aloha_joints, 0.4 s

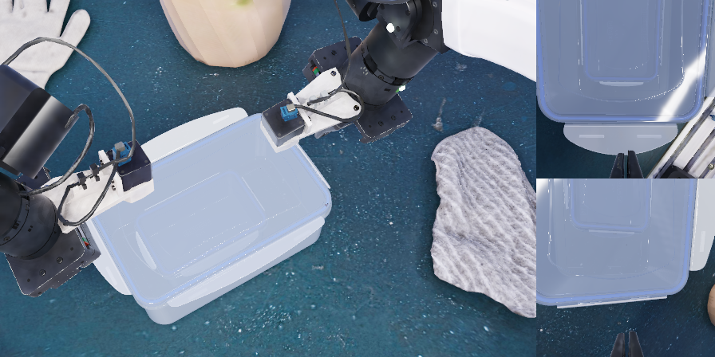R joints 37 100 78 -53 -17 -91, 290 -56 124, 5 38 -92, 80 53 26, 0. L joints -35 54 44 -60 7 27, 141 178 122, 18 -28 -94, -85 -53 -1, 0. Camera -129 -3 731, 50 1 -86, 2 -100 0
[-0.609, 0.935, 0.759, -1.052, 0.130, 0.468, 0.00, 0.647, 1.747, 1.367, -0.919, -0.303, -1.594, 0.00]

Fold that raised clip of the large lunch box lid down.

[-0.609, 0.935, 0.759, -1.052, 0.130, 0.468, 0.00, 0.640, 1.762, 1.379, -0.948, -0.344, -1.595, 0.00]
